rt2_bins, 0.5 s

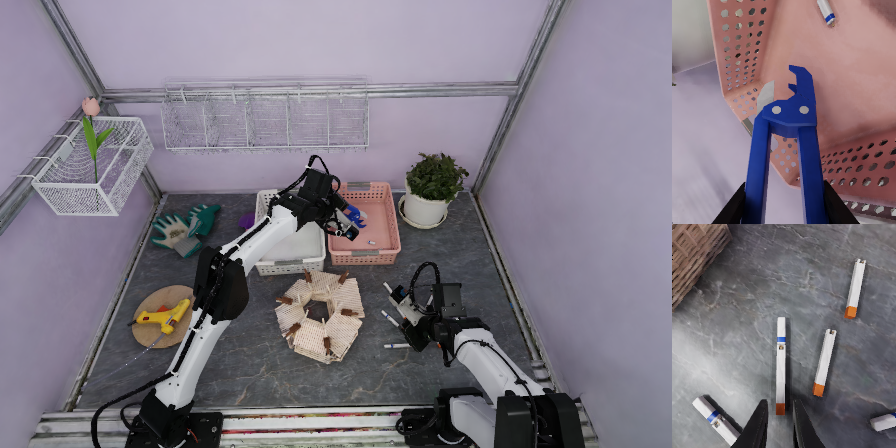R 223 -234 27, 41 39 -83, 67 -74 -1, 20. L 548 -77 129, 59 -47 -66, -31 62 -72, 48. Camera -136 -53 874, 64 -1 -77, -2 -100 0

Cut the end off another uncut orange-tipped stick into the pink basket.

0 129 128 122 128 127 128 200 128 128 128 128 128 128 128
